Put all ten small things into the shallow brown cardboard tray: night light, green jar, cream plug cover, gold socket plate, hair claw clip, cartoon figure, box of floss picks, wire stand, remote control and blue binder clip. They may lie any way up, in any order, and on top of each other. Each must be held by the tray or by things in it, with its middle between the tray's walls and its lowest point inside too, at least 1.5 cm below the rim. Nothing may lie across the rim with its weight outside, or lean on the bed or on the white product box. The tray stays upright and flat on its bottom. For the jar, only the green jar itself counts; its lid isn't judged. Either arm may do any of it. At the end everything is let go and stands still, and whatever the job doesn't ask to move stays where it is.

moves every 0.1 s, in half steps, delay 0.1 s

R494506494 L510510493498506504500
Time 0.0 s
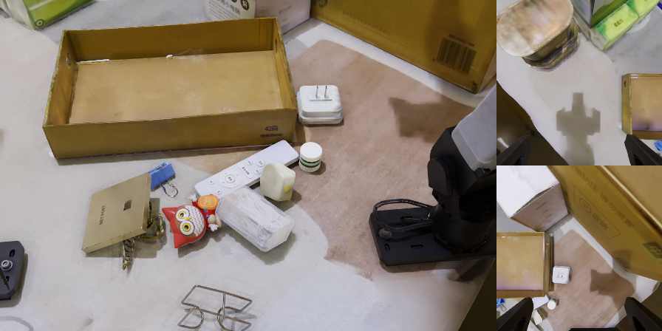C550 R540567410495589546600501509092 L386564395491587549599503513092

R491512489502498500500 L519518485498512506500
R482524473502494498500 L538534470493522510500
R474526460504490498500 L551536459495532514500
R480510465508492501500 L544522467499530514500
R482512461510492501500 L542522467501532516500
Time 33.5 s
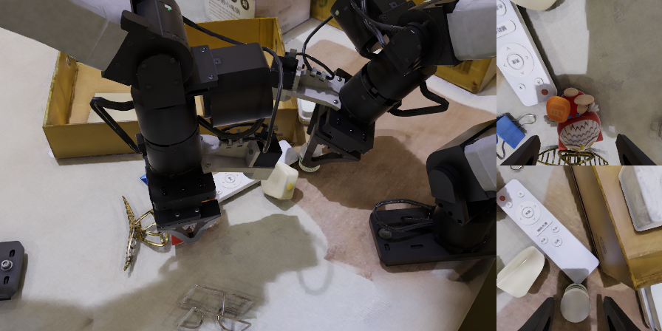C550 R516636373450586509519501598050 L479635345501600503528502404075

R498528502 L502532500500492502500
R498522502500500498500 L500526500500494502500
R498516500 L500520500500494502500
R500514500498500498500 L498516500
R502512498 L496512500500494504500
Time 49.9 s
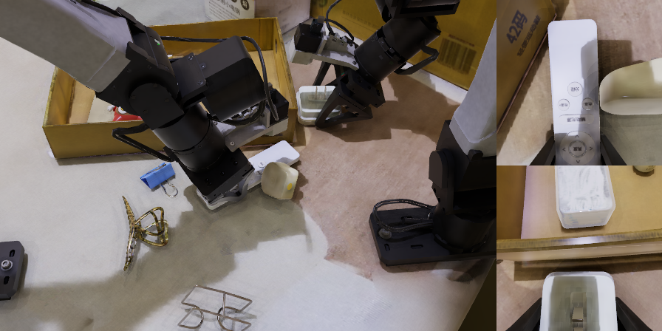C550 R521641398437577498498501600064 L492641362530593522555502417039

R504508494496500494500 L440456472495500516500
R507508488494500494500 L428432463495500516500
R507508490494500494500 L444436468495500510500
R509490479488500493500 L463418478498502504500
R510474465480500493500 L475406478496506504500
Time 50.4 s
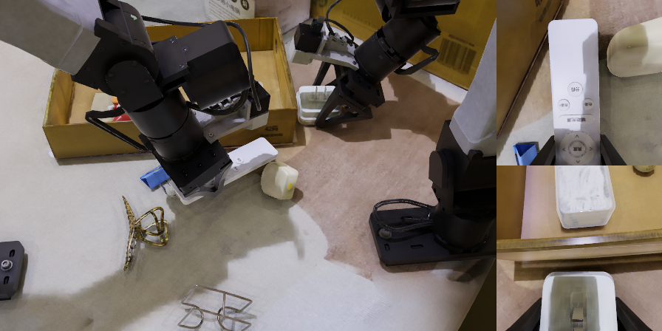C550 R521641398437577498498501600064 L483635358522596519556504417039

R513434459477498490500 L489378491496510498500
R513396455476498492500 L502354502497514488500
R508372470486496495500 L493374520497516484500
R503370478494496498500 L476404533495516486500
R504382476494496498500 L468430538495518488500
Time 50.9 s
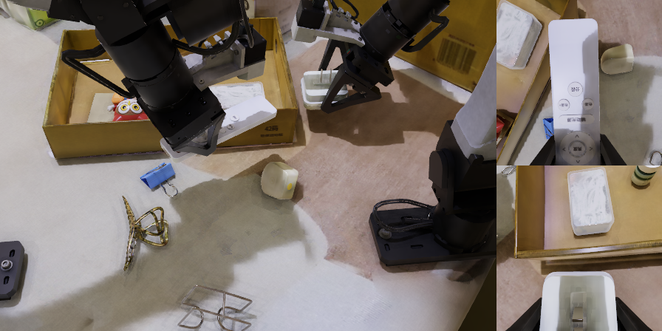C550 R522627396439579492498508600064 L482616364525595519556502417039

R499396482496496498500 L467448544497522488500
R495400492504494500500 L473450550501524484500
R492402501510494501500 L474452556503526482500
R494422496508496501500 L490454533503524482500
R478434501512496501500 L492456534503526482500
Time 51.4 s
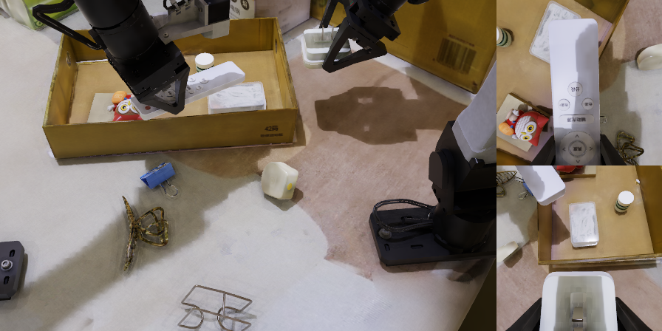C550 R521613399439579494496505600064 L471615378526595516554500416039

R462444506514498501500 L489462539503526484500
R445440517520498503500 L480468555503524484500
R458444523522500503500 L487472541503520488500
R448452529522504505500 L490482537501522490500
R434462528522504507500 L487482541501524490500
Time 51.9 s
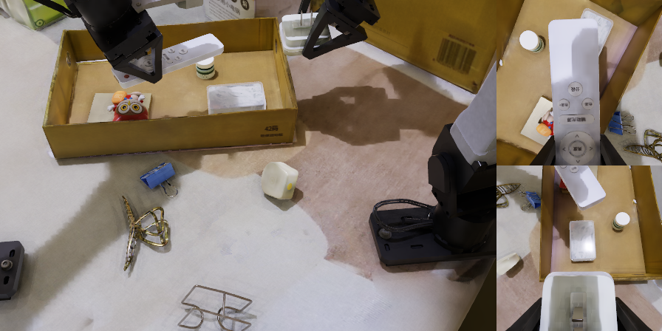C550 R513609399440580493493503600064 L465614388528595516549500413039

R414468527522502507500 L478482555501524488500
R430470530519504509500 L485480543503520488500
R432480530516506507500 L487482539503522490500
R428490527512506507500 L487482543503522490500
R415496521512504507500 L480482557503522488500
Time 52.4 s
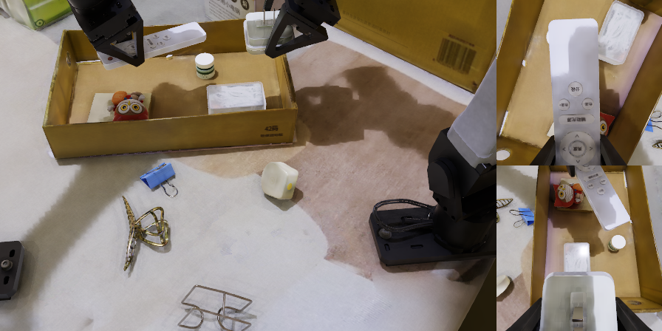C550 R499610400439579496492499600064 L458615400529595514545500411039

R431488520512504507500 L485482543503518488500
R433490520510504507500 L490484535505520490500
R427494517508504506500 L496486534505522490500
R415500511506502506500 L493488542507520490500
R413496511506502506500 L496494530505516490500
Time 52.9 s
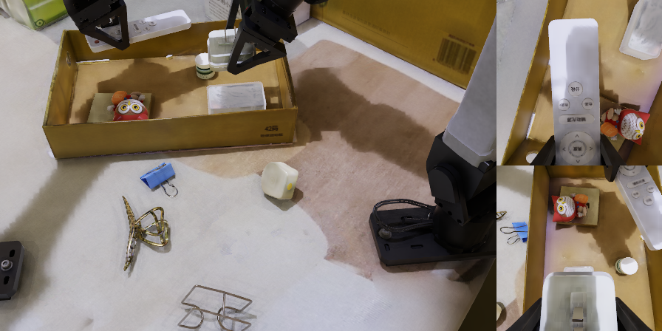C550 R486617397441580491490503599064 L450618411529595514541501409039

R423486517507504508500 L507496512505514490500
R430480524509504509500 L520492501505514488500
R440478524509504509500 L524492502505512488500
R448476523509502509500 L524496500505512488500
R461472522511502509500 L522498497503510488500
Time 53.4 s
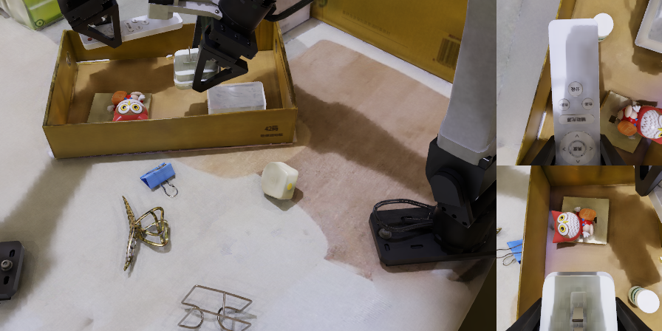C550 R477621395442581489490506599064 L448620414529595515540502408039

R465470520511502509500 L520496495501510488500
R465470520511502509500 L521494491501510488500
R461472520511500509500 L521494491501508488500
R461474520511500509500 L519492491501508488500
R463472520511500509500 L519492489499508490500
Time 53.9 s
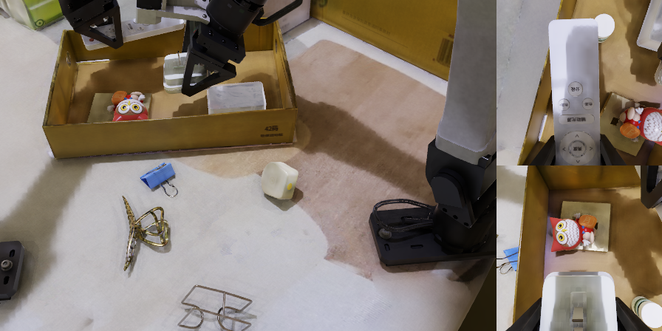C550 R473623395443581489490507599064 L449620414530594515539502408039

R465470520511500509500 L517490491501508490500
R469468522511502511500 L512490495500506494500
R475466522511502511500 L508492497
R477466523511500511500 L504492498
R479468521511500509500 L502492498
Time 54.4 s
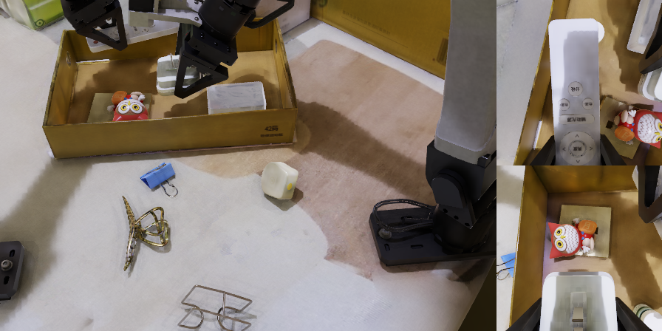C550 R471624395443581489490507599064 L450620413533593513536500407039

R479468521511500509500 L500492500
R479466521511500509500 L500492500
R481470517509500509500 L500494500
R487480509508500506500 L500494500
R496488504 L500494500
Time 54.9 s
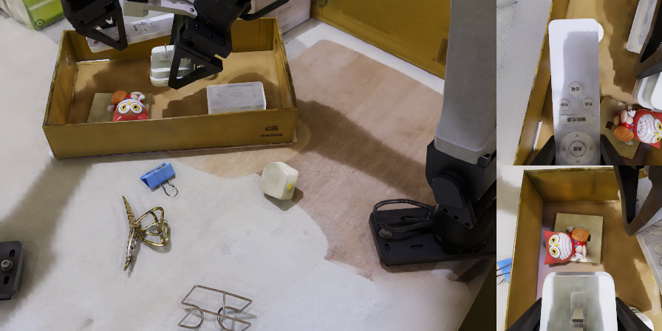C550 R469621397441580491490503599064 L451620413534593513536500407039

R498492502 L500494500
R500492500 L500494500
R500492500 L500494500
R500492500 L500494500
R500494500 L500496500
R500494500
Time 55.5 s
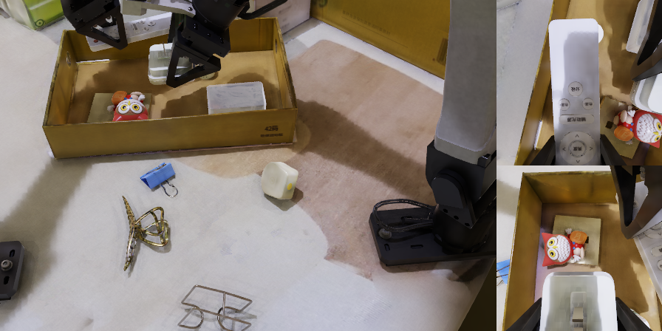C550 R468621398440580492490502599064 L451620413534593513536500407039

R500494500
R502494500
R502494498
R502494498
R502496500
hold
R502504498 L498498504
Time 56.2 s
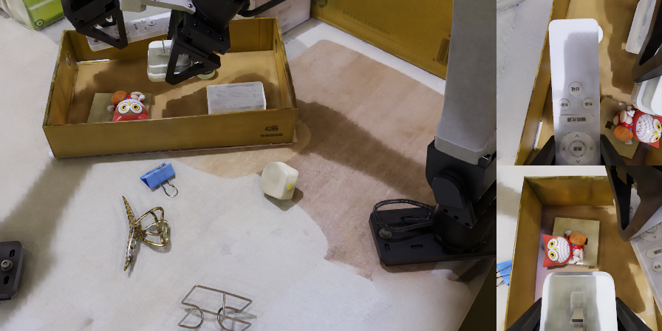C550 R468619398439579493490501600064 L451619413534593513536500407039

R502504498
R502504498
R502504498
R502504498
R502504498
R502504498
R496518504502500502500 L501514510506500498500
R490532507505500508500 L505528520510500495500
R492554503506500506500 L505552516508498497500
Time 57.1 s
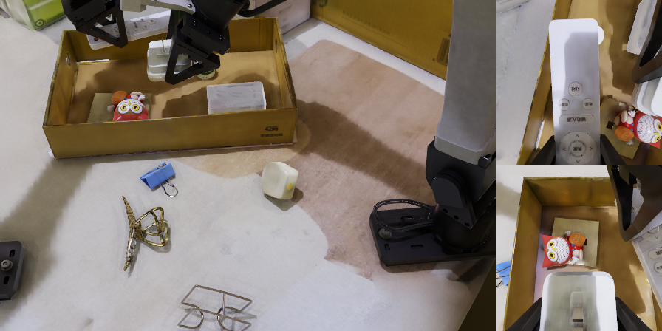C550 R468620398438578494490500600064 L451619414534593515536502407039

R496570500 L501574510506498496500
R496574498500500500500 L500582504502498498500
R496580500 L498586502498498500500
R500580496494500496500 L498582502
R502578494494498494500 L498582496494498502500
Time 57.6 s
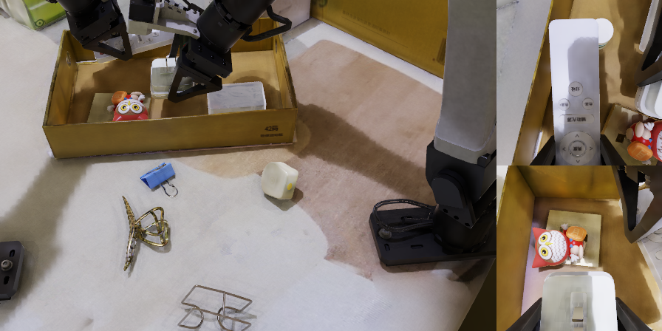C550 R468630398437577496490498600064 L451628415535592518536505407039

R502566494494498494500 L495576492492498501500
R505558492494498494500 L495568490492498501500
R507552490494498494500 L495560490492498501500
R509550489492498494500 L495556488492498501500
R507546490492498494500 L495552488492498503500
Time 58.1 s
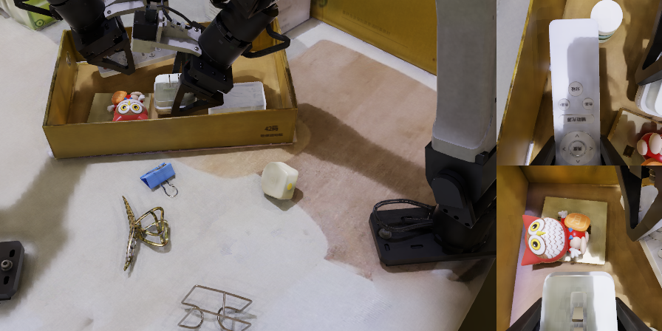C550 R468635398437578495490498600064 L451633414535592517536504407039

R509544489492498494500 L493550486490498503500
R509540489492498494514 L493548486490498503514
R509538489492498494513 L495546486490498501513
R507538488492498494508 L495544486492498501508
R509538489492498494500 L495544486492498501500
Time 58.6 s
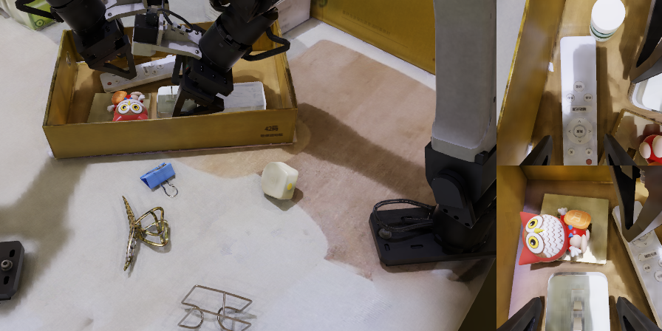C550 R468636398437578495490499600076 L451634415535592517536504407051

R509538489492498494500 L493546484490498503500
R509538489492498494500 L493540486490498503500
R517520481487502487500 L497524492494500502500
R523492477485504483500 L498508498
R523464479479516483500
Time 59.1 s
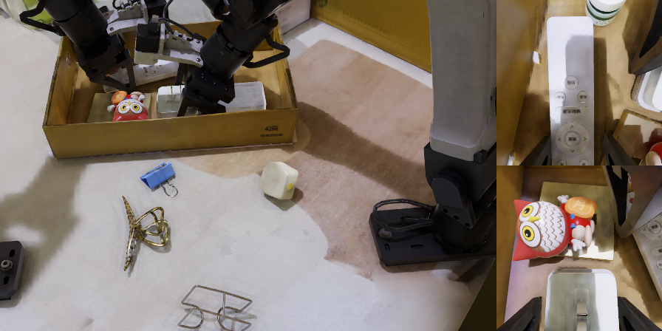C550 R470639396440580493491502600076 L450639413534593514536501407051

R519442485473526482500
R519424489471538482500 L498500494
R519414491471544482500 L499502490496500500500
R523414491473546484500 L495490486494500502500
R527418488471548482500 L493478482492500503500
